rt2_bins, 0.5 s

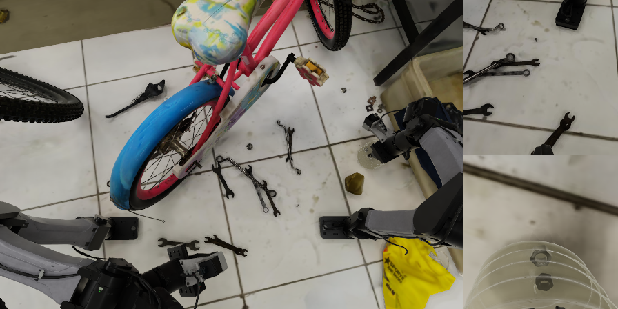R 237 -486 46, -1 -2 -100, 47 -88 1, 14. L -47 38 244, 27 -73 -63, -94 -33 -1, 0. Camera 51 1 874, 21 -1 -98, 0 -100 1

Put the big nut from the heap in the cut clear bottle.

0 128 128 132 127 126 128 199 128 128 128 128 128 128 255
